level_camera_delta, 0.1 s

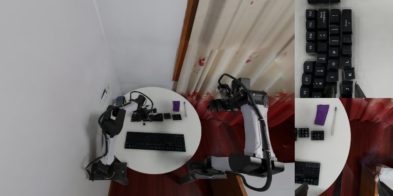R 396 564 405, -3 89 46, 100 1 4, 92. L -7 851 506, 49 87 1, 2 0 -100, 25. Camera 883, -1 76 65, 100 2 0

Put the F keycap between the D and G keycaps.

R500500500500500500500 L489472491506501498505
